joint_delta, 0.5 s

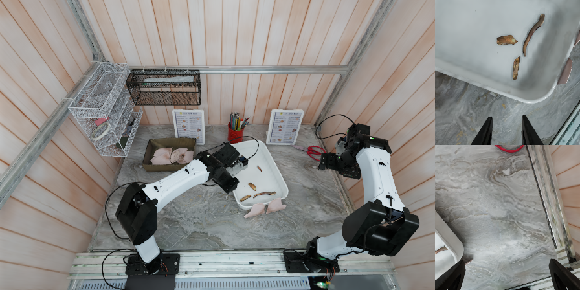R joints -21 87 85 -73 0 0, 294 -415 199, 24 -9 -97, -36 -93 0, 94. L joints -46 99 83 -52 9 4, 261 -6 146, 13 -37 -92, -80 -59 12, 32. Camera -110 52 879, 63 0 -78, -1 -100 -1

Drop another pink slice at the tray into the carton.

R500500500500500500501 L364638639471523575497
